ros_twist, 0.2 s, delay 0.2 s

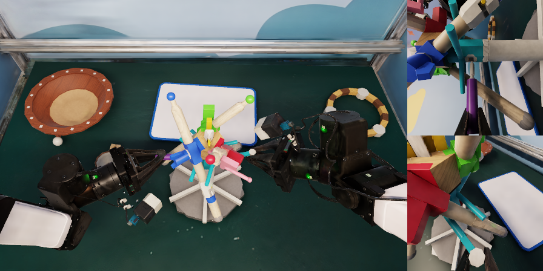R 307 -105 157, 43 76 -49, 87 -50 -1, 15. L 311 95 149, 47 -88 -2, -2 1 -100, 12. Camera 4 10 703, 54 -1 -84, -1 -100 1

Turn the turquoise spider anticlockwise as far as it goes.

right_twist: {linear: {x: -0.010, y: -0.005, z: -0.001}, angular: {x: 0.02, y: 0.02, z: 0.02}}
right_gripper: {position: 0.000}
left_twist: {linear: {x: -0.003, y: 0.002, z: -0.003}, angular: {x: 0.00, y: 0.00, z: 0.00}}
left_gripper: {position: 0.000}
